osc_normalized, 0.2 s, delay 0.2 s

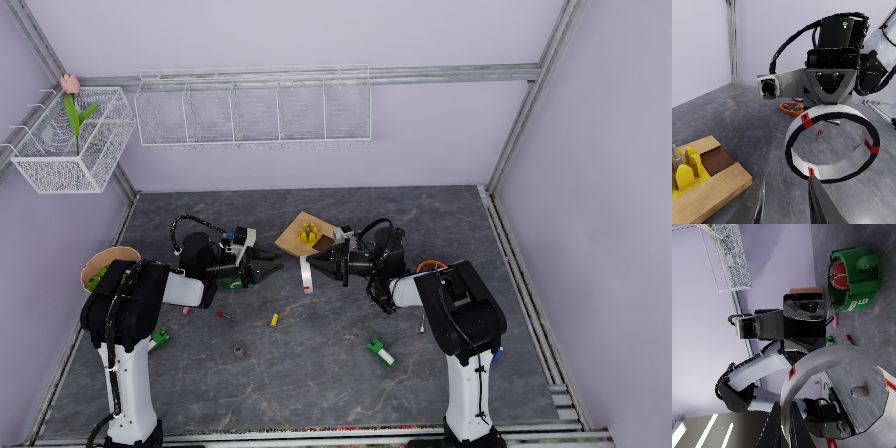R 379 -10 156, 12 99 -3, -17 -1 -99, 7. L 408 71 118, 13 -99 -2, -98 -13 13, 32. Camera -106 -60 888, 63 -1 -78, -2 -100 -1

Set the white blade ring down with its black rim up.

[0.000, 0.000, 0.000, 0.000, 0.000, 0.000, 1.00, 0.000, 0.000, -0.003, 0.000, 0.006, 0.000, 0.29]
